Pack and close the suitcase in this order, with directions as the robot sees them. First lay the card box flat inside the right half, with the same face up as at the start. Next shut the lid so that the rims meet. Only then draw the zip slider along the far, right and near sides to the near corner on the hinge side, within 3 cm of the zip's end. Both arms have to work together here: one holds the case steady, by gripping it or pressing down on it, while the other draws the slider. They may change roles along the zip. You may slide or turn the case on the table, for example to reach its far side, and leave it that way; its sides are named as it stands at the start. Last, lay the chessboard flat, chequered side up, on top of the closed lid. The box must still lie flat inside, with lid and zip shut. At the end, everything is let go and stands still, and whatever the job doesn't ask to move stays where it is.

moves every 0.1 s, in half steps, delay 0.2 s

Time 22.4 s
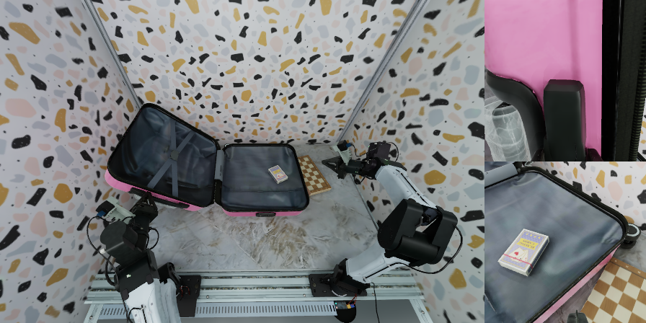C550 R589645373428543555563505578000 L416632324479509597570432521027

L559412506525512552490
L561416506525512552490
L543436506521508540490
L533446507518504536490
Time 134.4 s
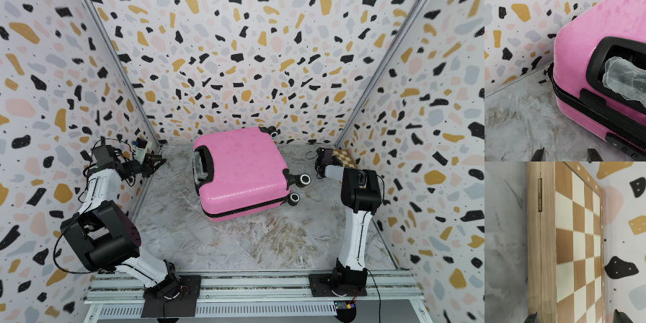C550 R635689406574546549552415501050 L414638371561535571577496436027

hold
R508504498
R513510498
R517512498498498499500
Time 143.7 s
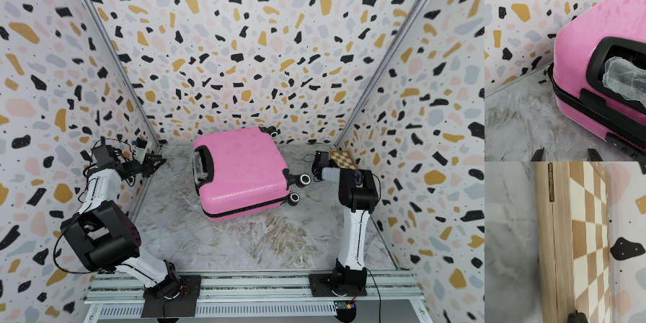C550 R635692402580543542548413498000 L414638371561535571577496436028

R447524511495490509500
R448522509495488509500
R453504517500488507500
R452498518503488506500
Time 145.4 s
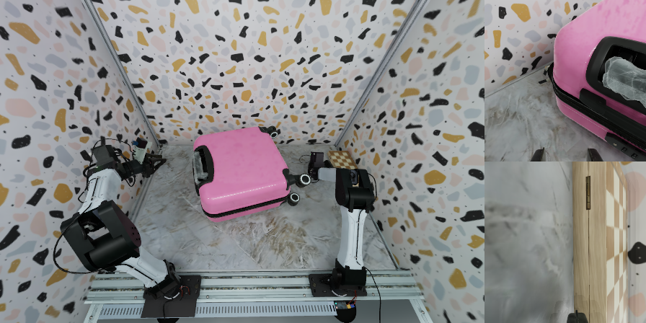C550 R629696403577547544551414501000 L414638371561535571577496436028

R503494499
R503494499
R503494499
R503494499
R503494499
R503494499
R503494499
R506496501500502504500
R508498502501502510500
R513500505501502519500
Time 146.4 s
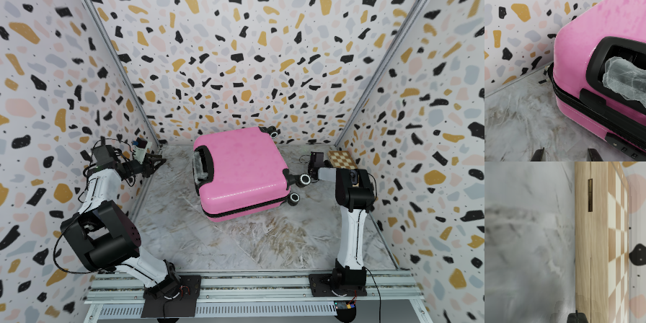C550 R629696403576547544552415502000 L414638371561535571577496436028

R516500509500502523500
R523498509503502523500
R528492507503504518500
R534488506505506512500
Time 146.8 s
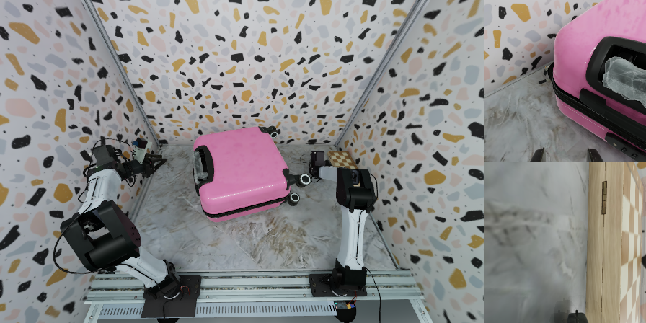C550 R628698404571554544558419505000 L414638371561535571577496436028

R539486504505506507500
R540486503505506503500
R538486502503504502500
R536486502
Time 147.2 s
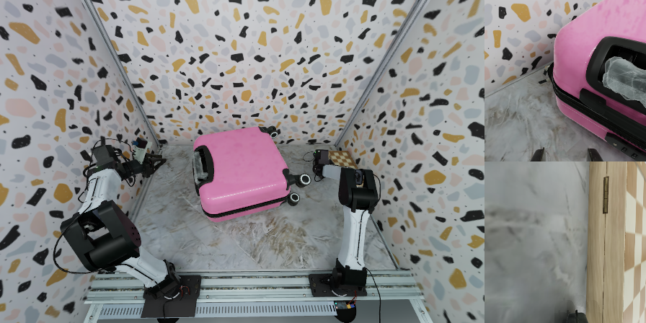C550 R631698404568559544563423505000 L414638371561535571577496436028

R536486502
R536486502
R536486502
R530486504
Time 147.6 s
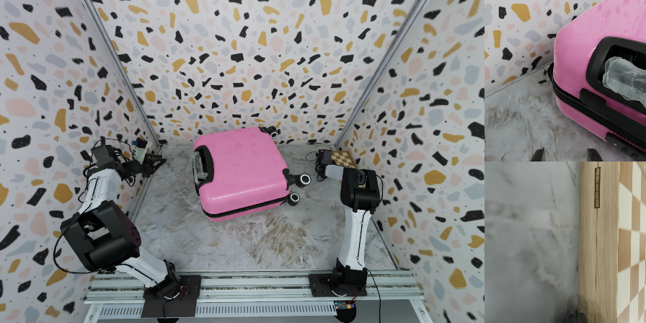C550 R634698404567559544564424504000 L414638371561535571577496436028

R527486502504504498500
R529486503504504498500
R529486503504506498500
R529486503505506499500
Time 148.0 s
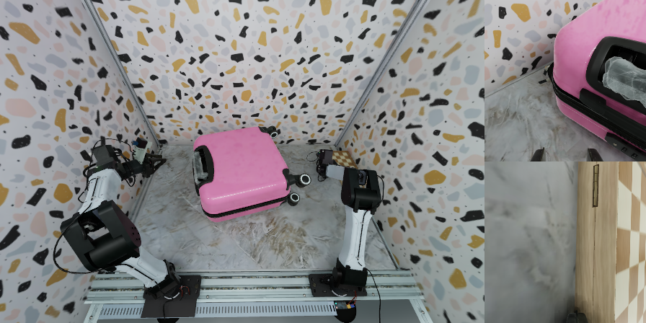C550 R634698404567560544564424505000 L414638371561535571577496436028

R529486503505506499500
R527486502505506499500
R525486501504506498500
R525486501505506496500
R524488498503506495500
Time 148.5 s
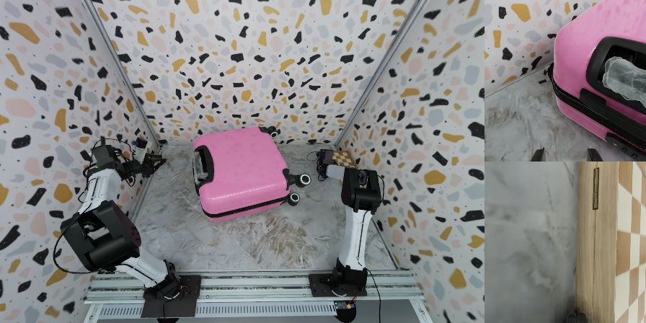C550 R634698404566560545565424506000 L414638371561535571577496436028

R524488498503508495500
R524488498503508495500
R524488498503508495500
R524488498504508493500
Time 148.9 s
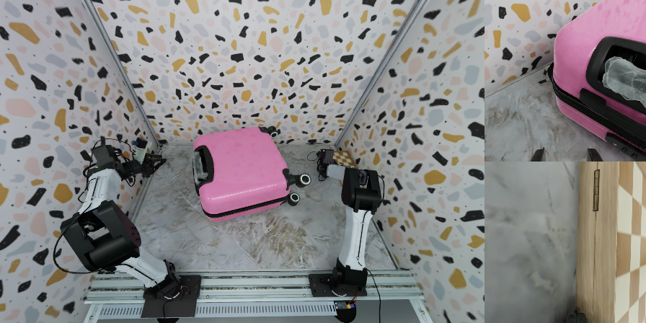C550 R634698404565561545566425506000 L414638371561535571577496436028

R523488497504508493500
R523488497504508493500
R523488497504508493500
R523488497504508493500
R523488497504508493500
R539484497504508493514
R553482496504508493507
R561460494506508494520
R574442485504512493515
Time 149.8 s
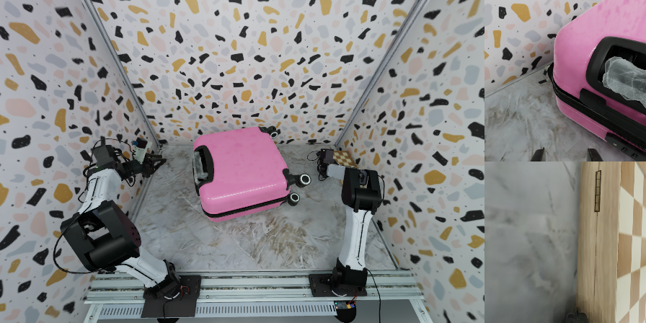C550 R634698405564561546566425507004 L414638371561535571577496436028

R580426477503514490531
R594418469503520488522
R608416466505524484532
R625416464507530481521
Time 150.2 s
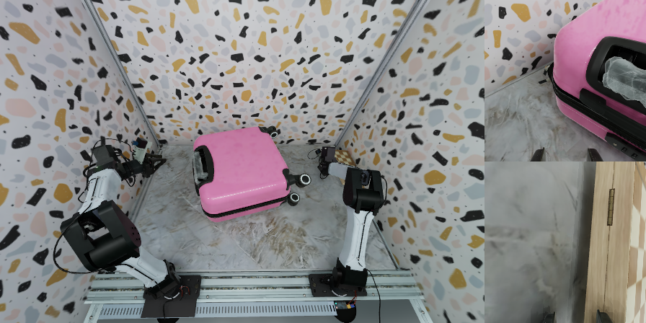C550 R631695407557565550569429513033 L414638371561535571577496436028

R628422463510534478530
R500500500500500500520
R500500500500500500511
R483534490494496503500
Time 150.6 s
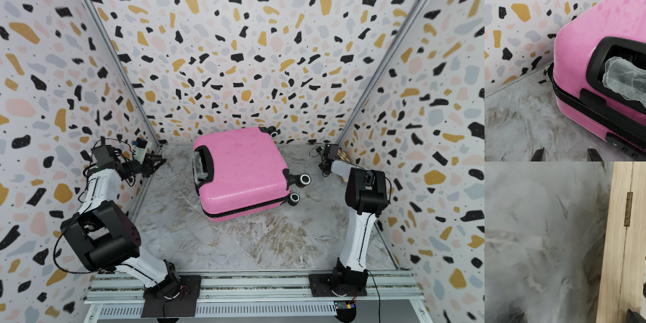C550 R633690407556564553569429514072 L414638371561535571577496436028

R453540498493490505500
R441540502493486505500
R440536504493486505500
R441534505494486506500
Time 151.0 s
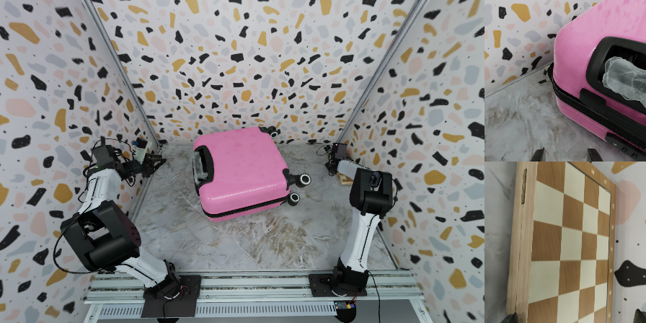C550 R641688405560563550569428508078 L414638371561535571577496436028

R441534505494486506500
R441534505494486506500
R446528505494488506500
R463518508497492505500
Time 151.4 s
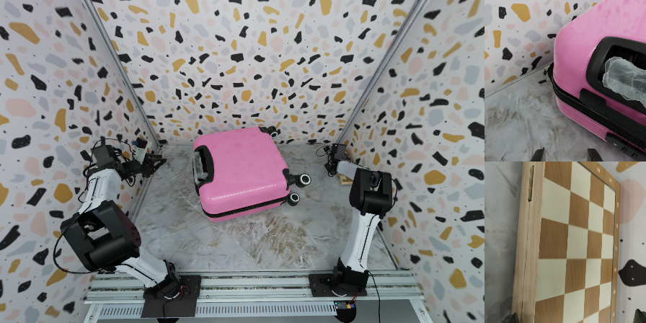C550 R639689405559563550569428510078 L414638371561535571577496436028

R485512503
R499512497
R504510498
R505510496
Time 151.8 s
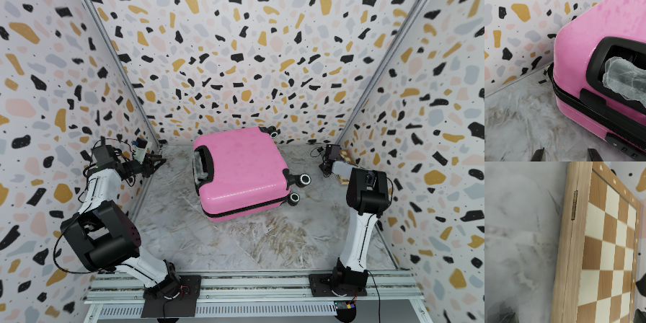C550 R633691407555565553569429514078 L414638371561535571577496436028

R505508496
R504506498
R504506498
R495502497498500499491
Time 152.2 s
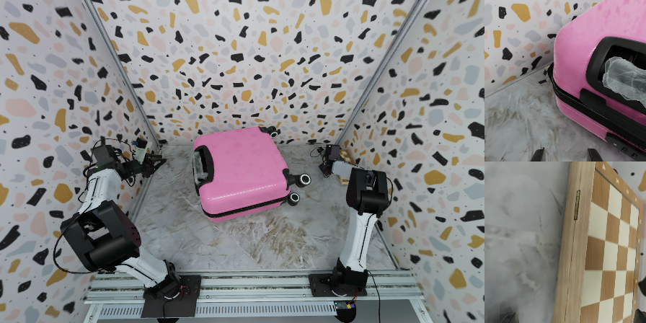C550 R632691407555565553570430514078 L414638371561535571577496436028

R488498497498500499491
R480492498498500499485
R473486498498500499490
R472486500502502497479
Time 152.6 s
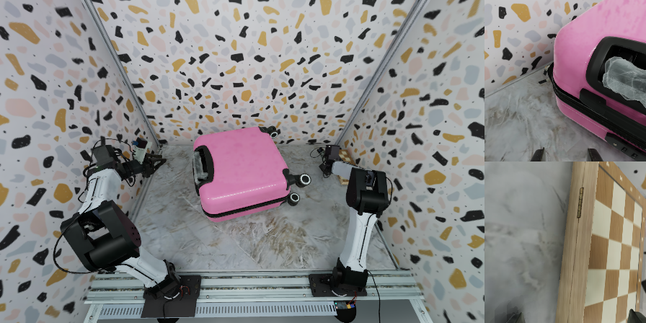C550 R632692406555566552570430514067 L414638371561535571577496436028

R471482502505504496484
R479486504510510492469
R490496501512514488477
R499504502513518486471
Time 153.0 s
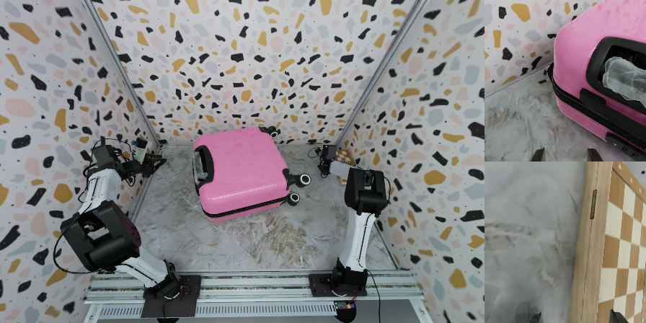C550 R629693406555566551570431514040 L414638371561535571577496436028

R503512502513518486483
R505508503512516488486
R507500504511510490500
R508490507511506493500
